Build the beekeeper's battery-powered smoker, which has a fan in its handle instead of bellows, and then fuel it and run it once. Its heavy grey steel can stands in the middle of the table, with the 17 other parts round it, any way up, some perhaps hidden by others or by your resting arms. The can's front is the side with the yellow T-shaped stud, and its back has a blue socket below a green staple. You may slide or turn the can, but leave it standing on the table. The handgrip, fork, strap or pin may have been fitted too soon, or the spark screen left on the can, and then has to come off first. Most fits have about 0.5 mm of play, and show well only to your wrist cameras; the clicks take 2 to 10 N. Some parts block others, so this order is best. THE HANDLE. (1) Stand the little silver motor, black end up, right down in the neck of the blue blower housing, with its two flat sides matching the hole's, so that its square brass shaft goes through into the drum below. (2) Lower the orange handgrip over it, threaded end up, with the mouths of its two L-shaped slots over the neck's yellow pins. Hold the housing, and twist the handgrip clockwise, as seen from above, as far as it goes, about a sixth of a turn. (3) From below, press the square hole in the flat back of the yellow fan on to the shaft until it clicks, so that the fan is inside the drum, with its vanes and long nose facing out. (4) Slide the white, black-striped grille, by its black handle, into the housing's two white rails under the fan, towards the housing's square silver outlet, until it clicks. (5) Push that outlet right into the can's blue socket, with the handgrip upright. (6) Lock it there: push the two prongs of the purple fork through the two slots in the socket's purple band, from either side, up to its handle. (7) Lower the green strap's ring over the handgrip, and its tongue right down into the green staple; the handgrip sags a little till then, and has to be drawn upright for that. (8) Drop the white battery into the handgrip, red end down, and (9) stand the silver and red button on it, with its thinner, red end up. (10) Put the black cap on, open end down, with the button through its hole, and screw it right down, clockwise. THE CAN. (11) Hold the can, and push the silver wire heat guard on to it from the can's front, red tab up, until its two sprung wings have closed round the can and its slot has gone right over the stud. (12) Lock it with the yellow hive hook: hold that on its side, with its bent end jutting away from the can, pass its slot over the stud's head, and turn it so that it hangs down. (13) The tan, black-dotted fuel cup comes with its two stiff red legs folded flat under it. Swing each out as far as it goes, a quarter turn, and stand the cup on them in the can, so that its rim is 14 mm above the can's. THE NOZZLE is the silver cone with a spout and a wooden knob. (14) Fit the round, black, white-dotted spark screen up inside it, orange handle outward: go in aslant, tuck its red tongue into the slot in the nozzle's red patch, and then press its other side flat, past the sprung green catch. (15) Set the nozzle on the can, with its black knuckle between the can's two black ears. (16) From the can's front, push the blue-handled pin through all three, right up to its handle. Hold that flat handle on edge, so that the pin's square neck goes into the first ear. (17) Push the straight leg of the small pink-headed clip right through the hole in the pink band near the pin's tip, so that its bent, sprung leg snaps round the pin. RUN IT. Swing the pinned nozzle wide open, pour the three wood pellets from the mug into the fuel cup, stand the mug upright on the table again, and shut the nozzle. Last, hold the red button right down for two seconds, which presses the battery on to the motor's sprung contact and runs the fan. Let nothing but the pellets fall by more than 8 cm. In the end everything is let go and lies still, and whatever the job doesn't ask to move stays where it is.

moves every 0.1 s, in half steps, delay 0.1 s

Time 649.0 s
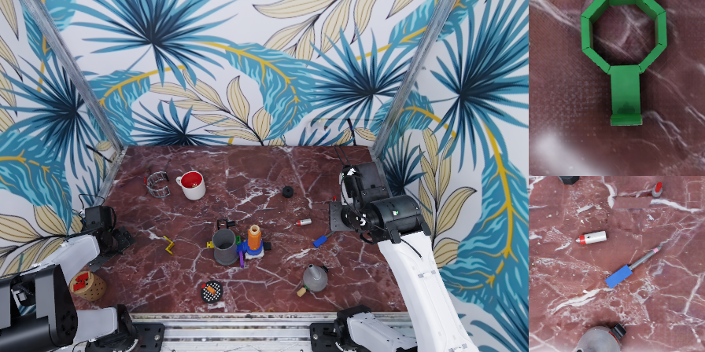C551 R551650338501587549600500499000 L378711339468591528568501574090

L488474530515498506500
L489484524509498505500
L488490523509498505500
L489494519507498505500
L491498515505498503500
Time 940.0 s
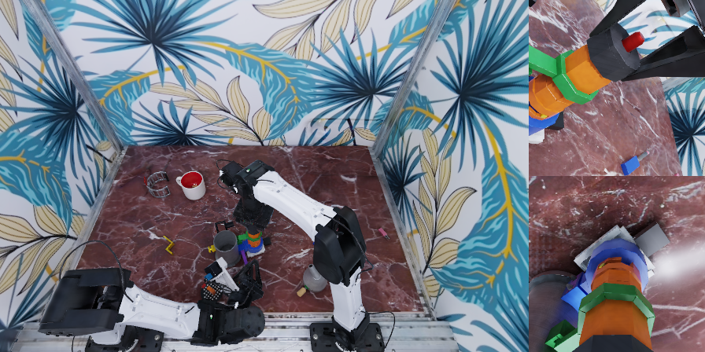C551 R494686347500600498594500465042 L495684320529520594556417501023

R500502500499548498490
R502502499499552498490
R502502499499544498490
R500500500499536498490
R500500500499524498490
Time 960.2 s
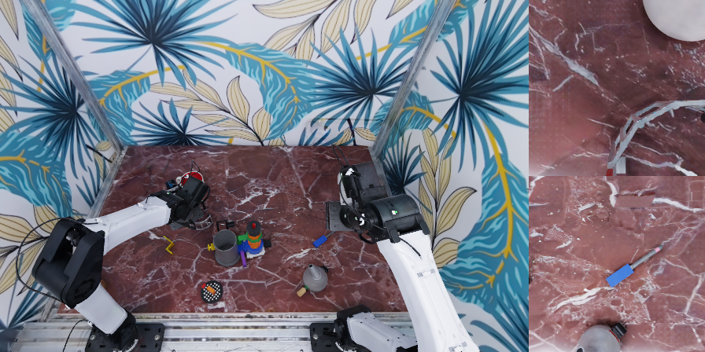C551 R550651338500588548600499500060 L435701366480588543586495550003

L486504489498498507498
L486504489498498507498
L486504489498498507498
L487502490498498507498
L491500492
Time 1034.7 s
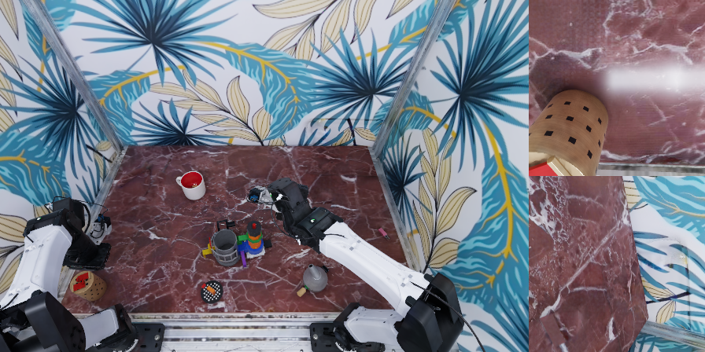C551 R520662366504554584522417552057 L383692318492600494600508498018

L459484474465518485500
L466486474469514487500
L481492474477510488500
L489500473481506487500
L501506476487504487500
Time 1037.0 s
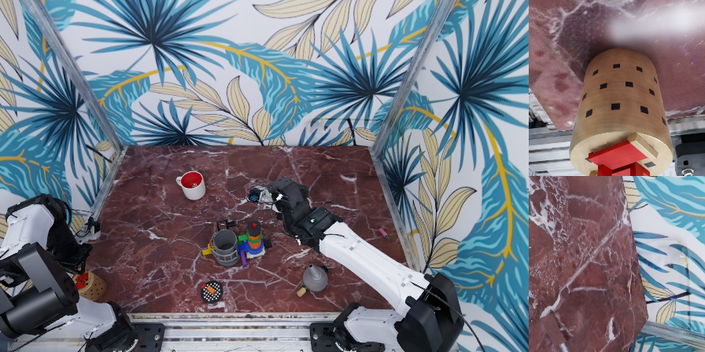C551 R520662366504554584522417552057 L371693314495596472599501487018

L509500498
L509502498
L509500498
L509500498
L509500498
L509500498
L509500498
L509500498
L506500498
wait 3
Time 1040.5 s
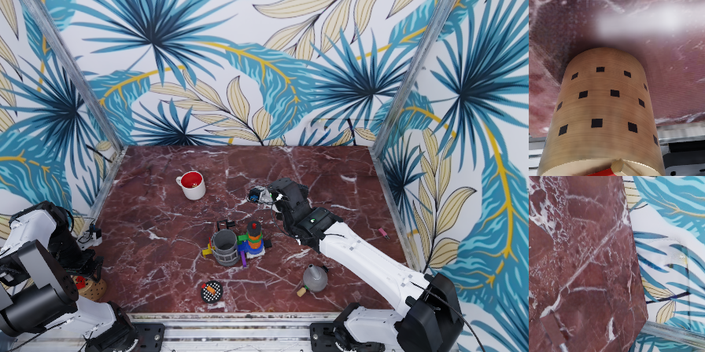C551 R520662366504554584522417552057 L373698311500595469600498494087

L490530503505500503500
L490532500
L491522505
L491520505504502505500
L492518506504504505500
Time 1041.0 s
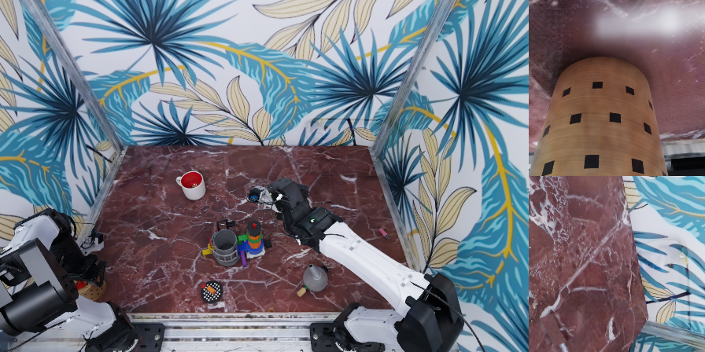C551 R520662366504554584522417552057 L373703309501595470600498496087

L494520502
L493520501
L491520502
L491522502
L491516502
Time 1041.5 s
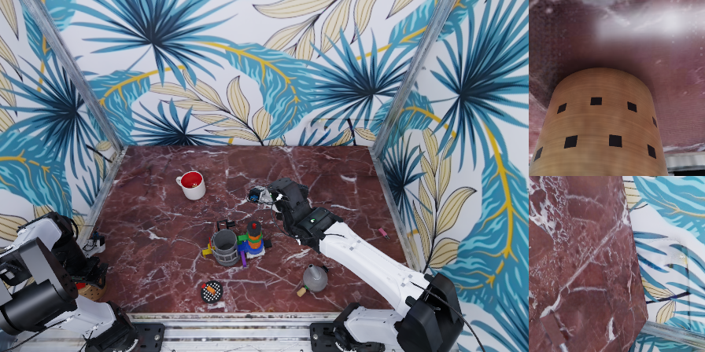C551 R520662366504554584522417552057 L373707309500595470600498496087

L491510505
L491504505
L491504505
L493504503
L494504502
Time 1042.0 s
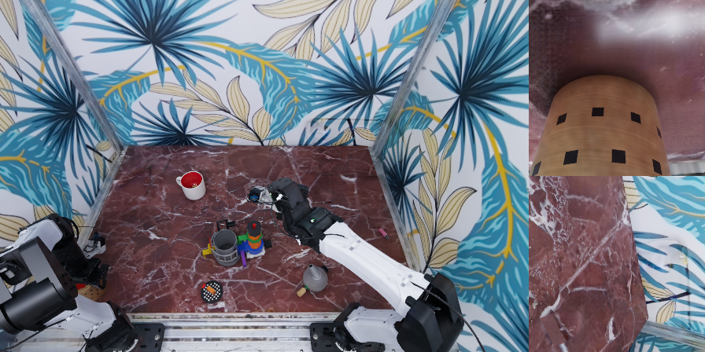C551 R520662366504554584522417552057 L372708309500596471600499496087

L494502502
L494502502
L494502502
L494502502
L494502502
L495502504
L497502503
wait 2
L497508500
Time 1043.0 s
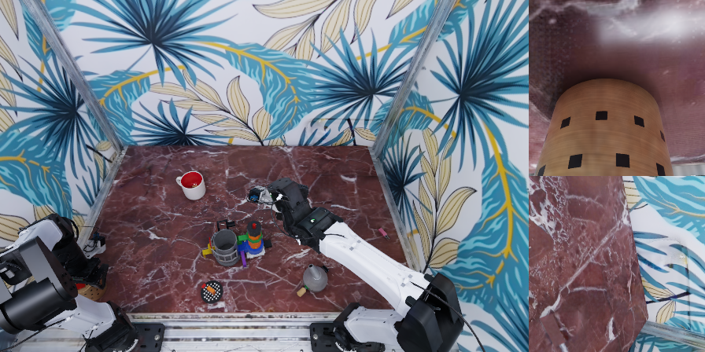C551 R520662366504554584522417552057 L372708309500596471600499495087

L497514497
L497512497
L496506501
L494502502
L494500502
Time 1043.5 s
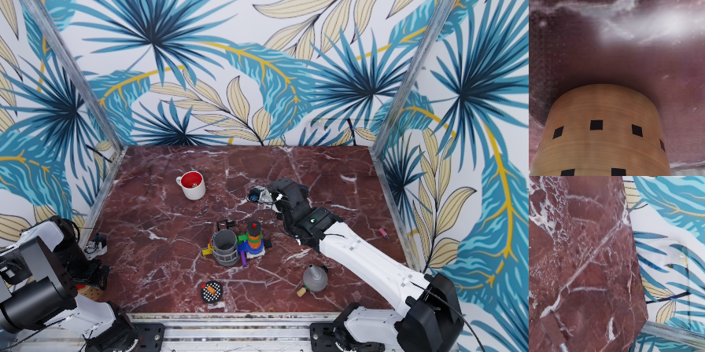C551 R520662366504554584522417552057 L372710309500596471600499495087

L496500501
hold
L496500501
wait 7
L497498500500500500464
L500498500500500500464
L500498500500500500480
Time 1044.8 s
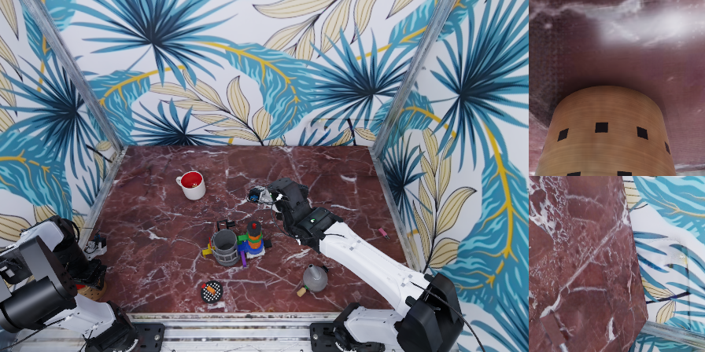C551 R520662366504554584522417552057 L372710309499596471600499494068

L500498500500500500487
L500498500500500500487
L500500500500500500487
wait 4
R501496494498498507528 L500490500
R500492487494496515528 L500482500
R500482474485492533515 L500460503
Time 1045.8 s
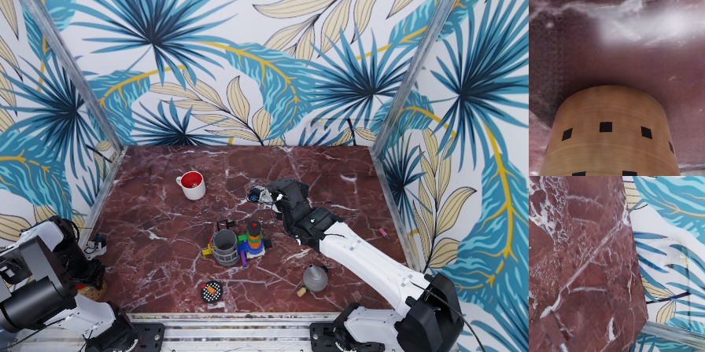C551 R520662366504554584522417552077 L372710309499596471600499494065

R497472461479486548500 L501438504
R491464448472480564500 L504426530513504503490
R485464437465474575500 L513426551522506505490
R476468429460470581500 L533442589535512505490
R470472424457466584500 L550456622547516503490
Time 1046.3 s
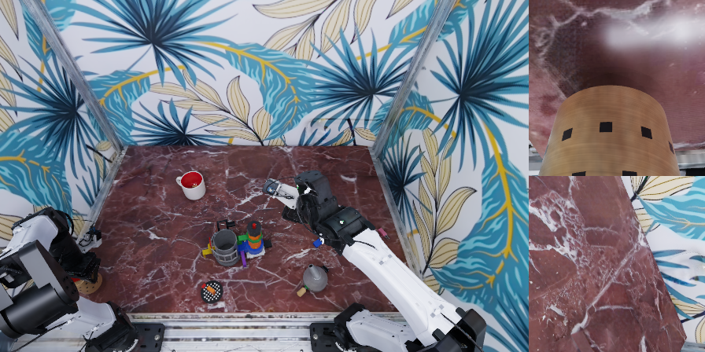C551 R523653360481558579545434560084 L371702313496597476600502492065

R462474418456462585500 L566464645557516497490
R460468416455460588500 L573462660566514496490
R458462413456460589500 L584452664571516492490
R457456412458458591500 L593440666575518488490
R458456410458456591500 L607428658575518481490
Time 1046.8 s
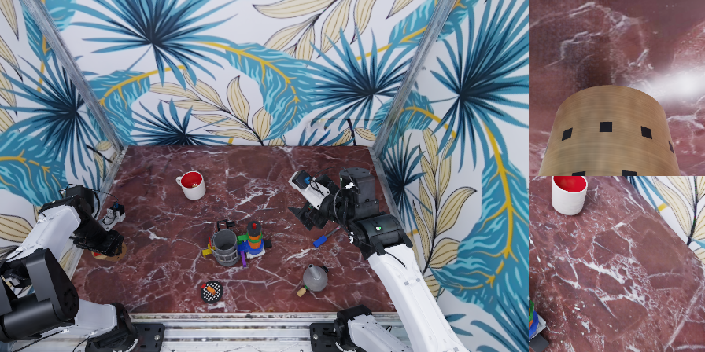C551 R523644349442552563560475576084 L385699336496600503597505477065

R461460411456456592500 L618418652574520476490
R463462416458458588500 L629408640571522471490
R467456421463458584500 L638398630570524469490
R475454430468462572500 L647386615568526463490
R481456441473466563500 L656376603568530460490
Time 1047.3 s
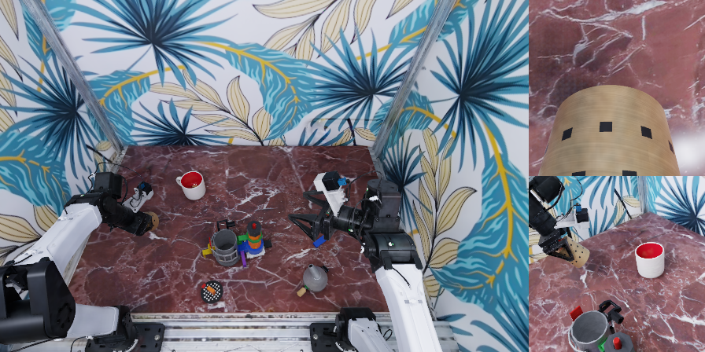C551 R520637338415527545551518584084 L404694354509595530593502464065

R484462451479470550500 L660366587564532456490
R489468460483476542500 L664360573563534454490
R494470467485480535500 L669350553561536451490
R496472473487484528500 L671344539558538448490
R498474476489486524500 L670336519554540446490
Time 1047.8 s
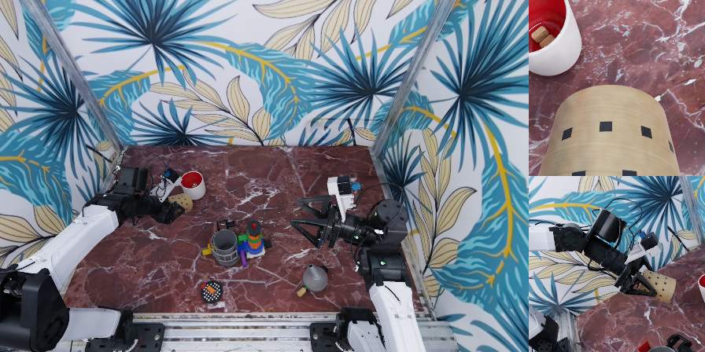C551 R518631330405500532528543586084 L435682364538580547582494444065

R498478476490486523500 L669330505553542444490
R500482477490488523500 L665322488552546443490
R501484476490490523500 L662316472550548441490
R499486480489492522500 L654312452546548439490
R499488483491494520500 L649308439545550438490
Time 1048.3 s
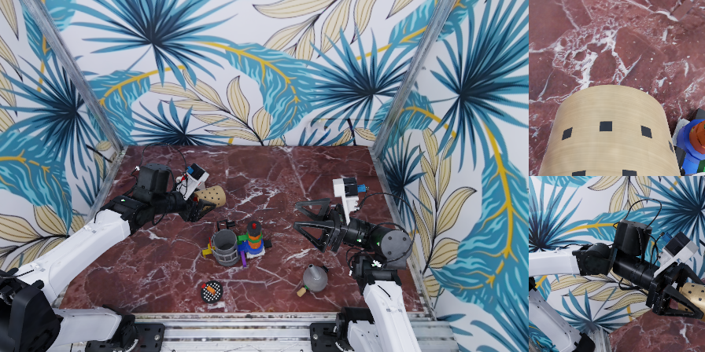C551 R518626325404488525515550585084 L463667360566560545563486424065

R494488489491496518500 L636306421542552438490
R490492500490498516500 L628304410541554439490
R486498509489500512500 L612308399539554440490
R484504515489502509500 L599310394536552440490
R488506520489506506500 L578320396533548445490
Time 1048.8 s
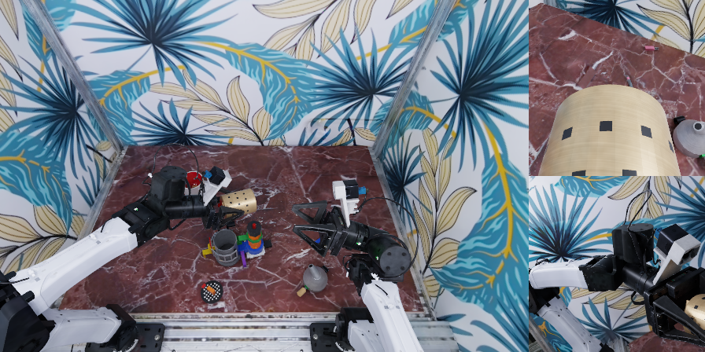C551 R516623322404482520508551585084 L485653347587540529538482409065

R490506523491506505500 L562330401531544446490
R496504521493508503500 L543342414529536453490
R499504518495506504500 L532354422528532455490
R500502516497506503500 L521368437525524461490
R501502514 L513378449525520464490
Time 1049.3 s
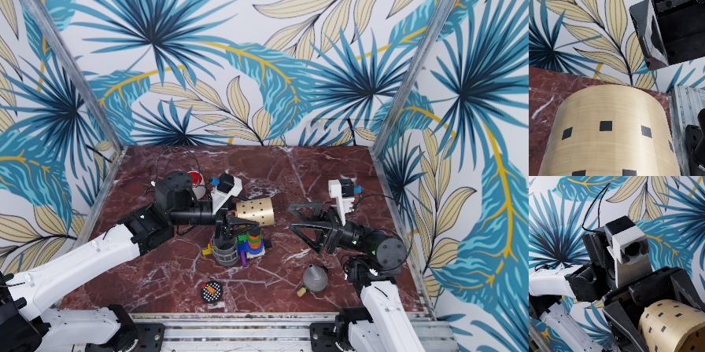C551 R514624323404480521507555583084 L498640332597523509514481403065

R500502510 L504388461523514468490
R500502513 L502392468525512470490
R500502513 L500396469523512471490
R500502513 L500398472523512471490
R500502510 L500398472523510471490
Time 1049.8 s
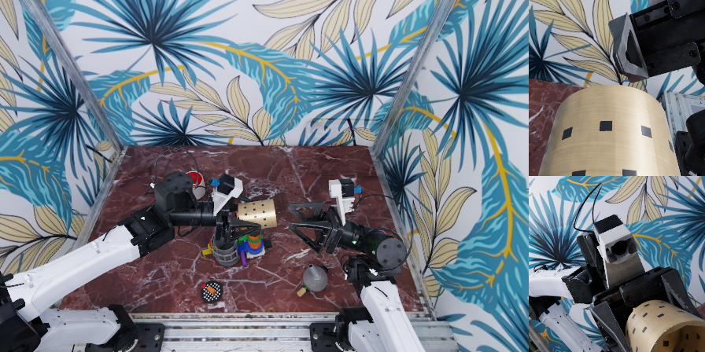C551 R514624323404480522508555583084 L499638330598520506510481402065

R500502510 L500400472523510471490
R499502508 L500400472523510474490
R499502508 L500402472523510474490
R501502507 L500402472523510474490
R499502506 L500406472523510474490
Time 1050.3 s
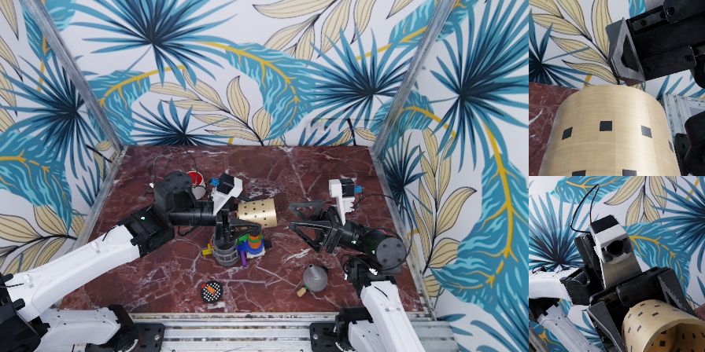C551 R514624324405480523508555583084 L499637330598519506510482402065

R499502506 L500406472523510474490
R499502506 L499406473523510474490
R499502506 L500406472523510474490
R499502506 L500406472523510474490
R499502506 L500406472523510474490
R499502508 L500406472523510474490
R499502508 L499406473523510474490
R499502506 L498412476521508475490
R499500506 L497430484518506481490
R499500506 L501454492511504486490
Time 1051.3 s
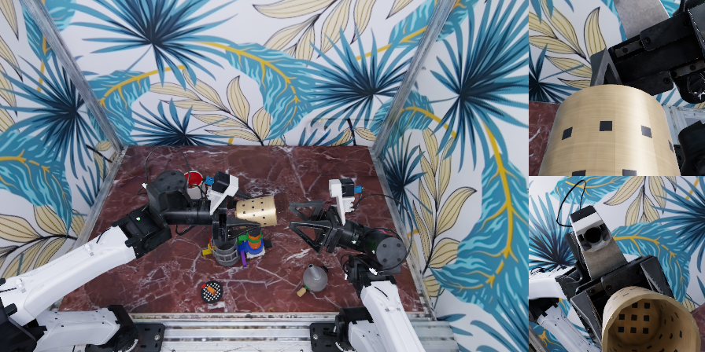C551 R514624324405480523508555583084 L499630328599513504506486401065

R499502506 L502466493510502490490
R499500506 L502468496508502491490
R499502506 L502468496508502491490
R499502506 L502468496508502491490
R499502506 L502468496508502491490
R499502506 L502470496508502491490
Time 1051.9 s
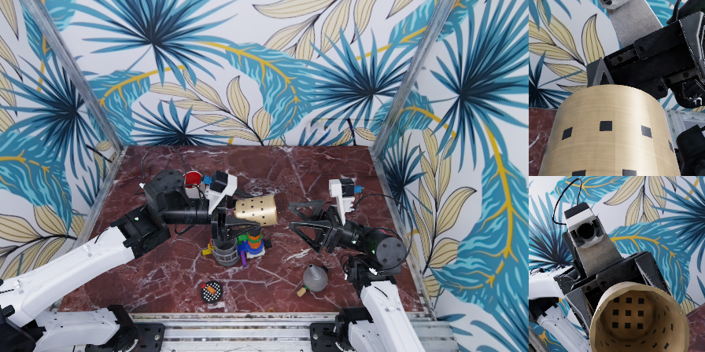C551 R514624324405480523508555583084 L499629327599512503505487401065

R499502506 L500470497508500491490
R499502506 L502472496508500491490
R499502506 L502472496508500491490
R499502506 L500472497508500491490
R499502506 L502472499508500491490
R499502508 L500472500508500491490
R499502508 L502472499508500491490
R499502506 L502472499508500491490
R499500506 L500472500508500491490
R499500506 L500472500508500491490
R499502506 L502472499508500491490
R499500506 L502472499508500491490
R499500506 L502472499508500491490
R499502506 L500472500508500491490
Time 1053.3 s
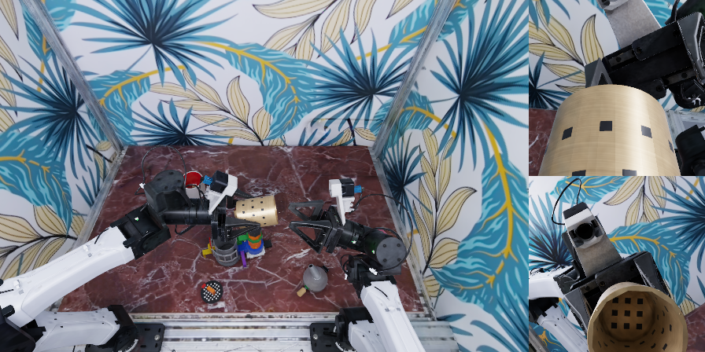C551 R514624324405480523508555583084 L499629327599512503504487401065

R499500506 L500472500508500491490
R499500506 L500474500507500492490
R499502506 L500474497507500492490
R499500506 L500476497507500492490
R499502506 L499476498507500492490
